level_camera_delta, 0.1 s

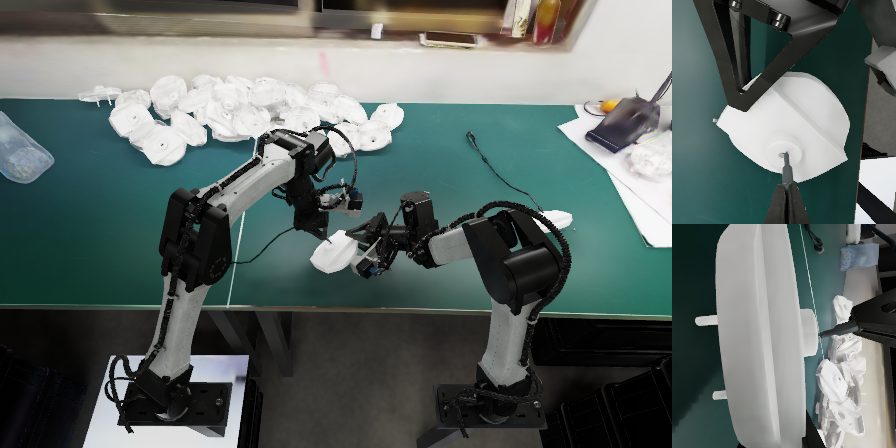R 40 824 521, -86 42 29, -35 -89 29, 18. L -28 780 500, 31 93 -19, 1 -21 -98, 3. Camera 880, 0 83 56, 100 0 0

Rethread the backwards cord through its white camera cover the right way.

R506513495496500509487 L510523499494501508497
